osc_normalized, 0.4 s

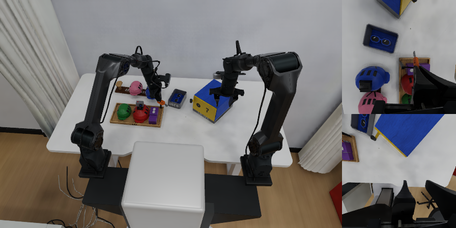R 280 -208 222, 4 1 -100, 1 -100 -1, 50. L 405 95 114, -11 -28 -95, -99 6 10, 5. Camera -478 -11 983, 67 3 -74, 5 -100 0

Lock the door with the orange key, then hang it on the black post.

[0.000, 0.000, 0.000, 0.000, 0.000, 0.000, -0.01, 0.071, -0.006, -0.021, 0.000, 0.000, 0.000, 1.00]
